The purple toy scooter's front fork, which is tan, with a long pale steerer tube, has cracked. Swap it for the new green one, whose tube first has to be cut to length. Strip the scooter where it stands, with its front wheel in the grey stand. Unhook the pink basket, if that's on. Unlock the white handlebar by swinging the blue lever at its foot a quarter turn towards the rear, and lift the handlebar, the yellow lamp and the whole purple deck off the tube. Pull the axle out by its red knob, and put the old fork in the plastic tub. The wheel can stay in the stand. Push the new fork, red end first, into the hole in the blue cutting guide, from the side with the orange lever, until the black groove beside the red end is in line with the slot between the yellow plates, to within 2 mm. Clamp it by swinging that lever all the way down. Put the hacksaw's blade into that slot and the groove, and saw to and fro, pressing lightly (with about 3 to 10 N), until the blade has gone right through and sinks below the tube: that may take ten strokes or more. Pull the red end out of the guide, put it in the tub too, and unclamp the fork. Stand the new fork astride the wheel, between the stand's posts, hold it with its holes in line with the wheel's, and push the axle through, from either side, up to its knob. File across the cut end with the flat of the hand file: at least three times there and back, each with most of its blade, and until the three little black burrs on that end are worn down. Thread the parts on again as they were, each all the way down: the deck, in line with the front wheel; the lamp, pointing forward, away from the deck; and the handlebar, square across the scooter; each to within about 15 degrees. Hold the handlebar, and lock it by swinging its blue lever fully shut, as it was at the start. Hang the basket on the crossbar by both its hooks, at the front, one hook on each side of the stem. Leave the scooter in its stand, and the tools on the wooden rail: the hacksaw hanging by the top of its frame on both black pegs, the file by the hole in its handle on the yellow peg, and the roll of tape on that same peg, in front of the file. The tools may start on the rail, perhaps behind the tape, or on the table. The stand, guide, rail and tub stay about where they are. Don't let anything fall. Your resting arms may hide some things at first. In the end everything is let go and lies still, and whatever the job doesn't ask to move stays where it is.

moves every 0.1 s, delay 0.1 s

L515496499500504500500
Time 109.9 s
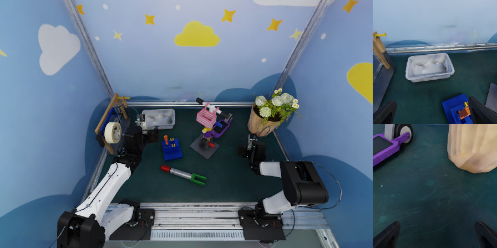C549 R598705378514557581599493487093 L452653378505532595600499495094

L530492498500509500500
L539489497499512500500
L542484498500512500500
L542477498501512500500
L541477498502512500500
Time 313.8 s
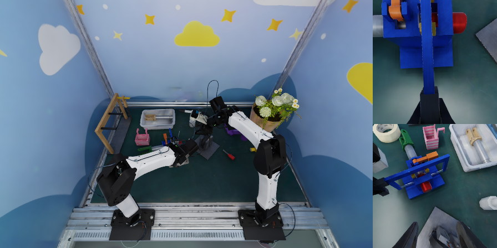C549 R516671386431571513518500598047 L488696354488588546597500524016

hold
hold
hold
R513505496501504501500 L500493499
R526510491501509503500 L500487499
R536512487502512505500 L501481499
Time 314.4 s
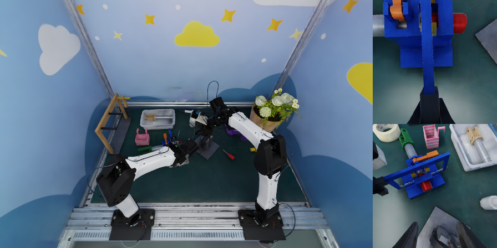C549 R520677382432573512521503598047 L488695354489588546597500524016

R540502492506515507500 L502476501
R538495498510516508500 L501474501
R534496498511515508500 L500475501
R534499498510515508500 L500476501
R536502498509515508500 L500476501
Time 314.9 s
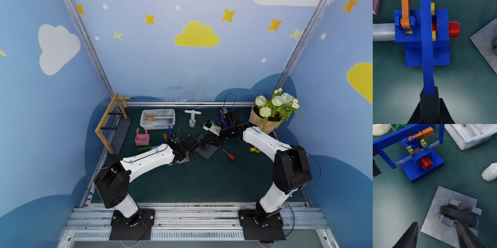C549 R535681375431568526537501593047 L488688354488588545597500524016

R537502498508515507500 L501476501
R537502497508515507500 L501475501501501500490
R536501496509515507500 L501475501
R536502495509514507500 L500475501
R535501495508513507496 L487475503500504500490
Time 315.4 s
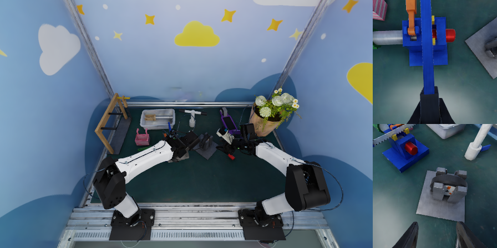C549 R551687370435562543555500583047 L488680354489588546597500524016

R534501495508513508500 L473476506500507500490
R534502493508512508500 L462477507500509500490
R523499496507509506500 L470485505499508501490
R523498496507508506500 L473493503497510502490
R525499495507509506500 L473498505496511502490
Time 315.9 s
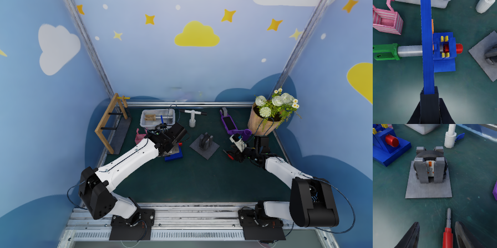C549 R564690367440556557568500573044 L476670356491587549598498520016

R532504490506511506500 L467497506496512501490
R525502493505508505500 L475494506498510500490
R513503498506504504500 L478492507499511499490
R504506502506502503500 L476494508498512499490
R502512502504501502500 L469494509498512498490
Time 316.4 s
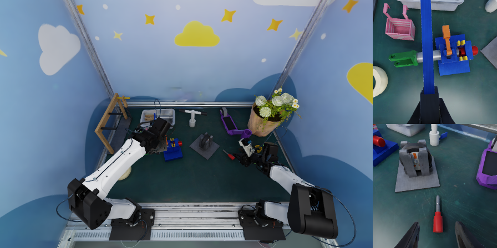C549 R574694363444551566576500565044 L462667358492588547599501514016

R502510503503501502500 L477495508499510498490
R502503504503501502500 L480494507500512498490
R501498504504501501500 L479494509499513498490
R501497502503500501500 L471493512500512497490
L480493511501510497490
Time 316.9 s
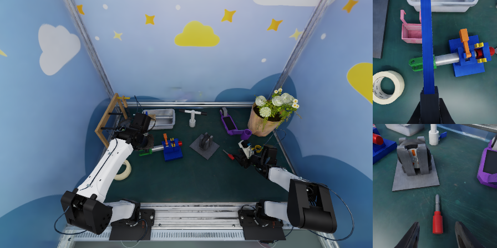C549 R574696364445549567577499564044 L444666360492589544599503511016

L482488513502512497490
L481485515503513496490
L472482518504512496490
L479485518504511496490
L481489519503513496490
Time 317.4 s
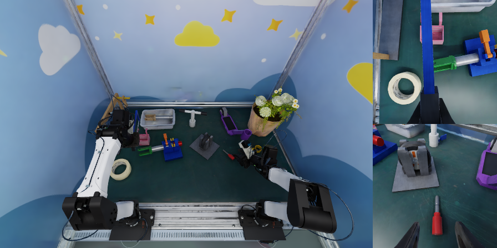C549 R574696364444548567577499564044 L430663361494590544600503507016

L482490519503513496490
L479489520504512496490
L480489520505510496490
L491490518505510496490
L494491517505510496490
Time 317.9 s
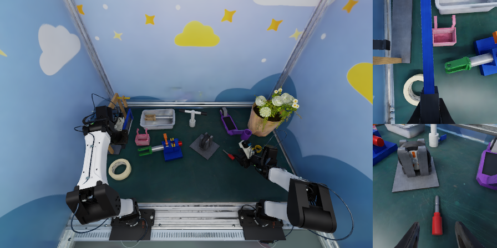C549 R574696364444548567577499564044 L420661363496590543600504502016

L496492516505509495490
L494493516505507495490
L495493516506506495490
L497493516506506496490
L497492517506506496490
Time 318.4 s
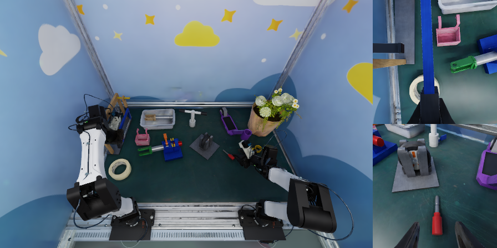C549 R574696364444548567577499564044 L416661363497591542600503499016

L496492517506506496490
L496493517506505495490
L499493516506505495490
L502493516506505495490
L504493516506505495490
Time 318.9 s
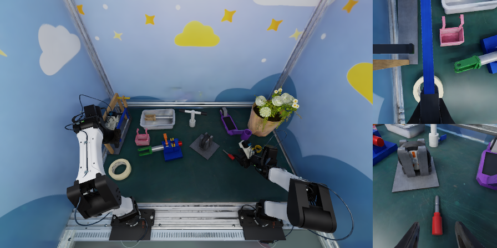C549 R574696364444548567577499564044 L413661363497591542600504499016

L504493516506505495490
L504493516506504495490
L504494514505504496490
L504496511505503497490
L503496508504502498490
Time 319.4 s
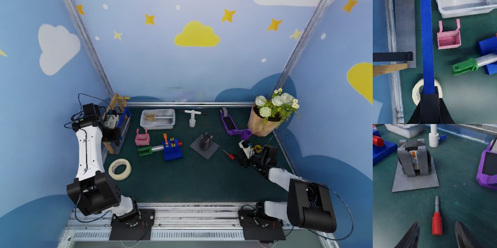C549 R574696364444548567577499564044 L414660366502589545600500495016

L501497505503501499490
L500499502
hold
hold
hold
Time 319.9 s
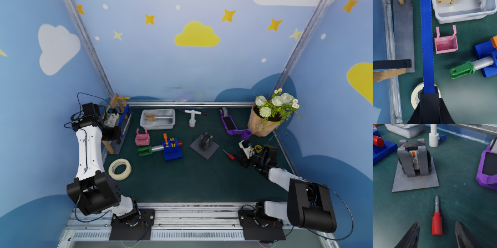C549 R574696364444548567577499564044 L415659368503588547600499494016

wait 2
L489501499
L479501500
L470500501
L469500502
L472500501
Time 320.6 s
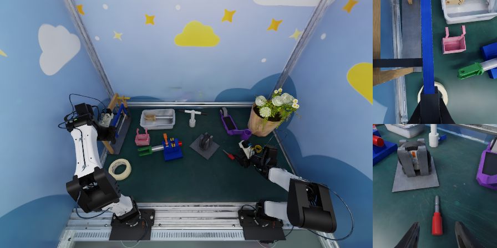C549 R574696364444548567577500564044 L403659368501588548600501498016

L476501499499503499490
L487501498499503498490
L490504498498503498490
L493505498498503498490
L491505499498503498490
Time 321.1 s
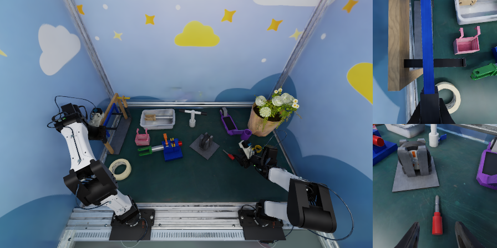C549 R574696364444548567577500564044 L395659369500588548600502497016

L495509498498502497490
L500510499499502497490
L504511499499502497490
L505512499499502497490
L505515498499501497490
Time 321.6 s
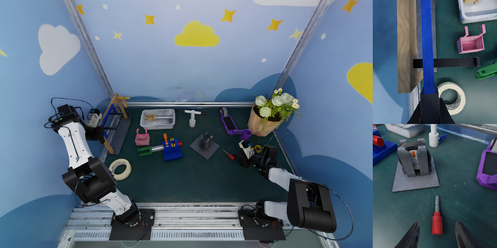C549 R574696364444548567577500564044 L393662369501588548600501496016

L504515498
L504513498
L504507498
L504504498
L505503498
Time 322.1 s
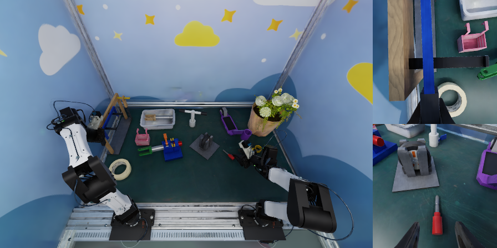C549 R574696364444548567577500564044 L393664369501588548600501496016

L505503497
L506503497
L506503496
L505503497
L504501497
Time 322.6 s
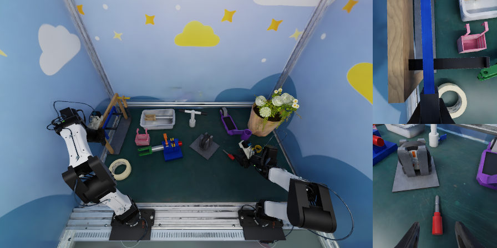C549 R574696364444548567577500564044 L393665369502588548600500496016

L504501497
L504501496
L503501497
L502501497
L502501498
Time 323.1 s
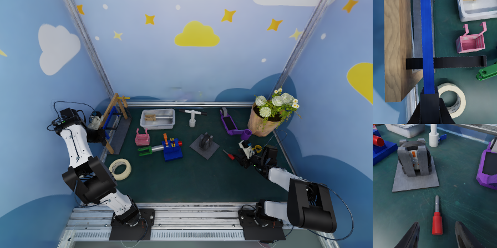C549 R574696364444548567577500564044 L394665369503587548600499495016

L502501498
L501501498
L501501498
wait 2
L500501499499500500521
L500501499499500500521
L500501499499500500518
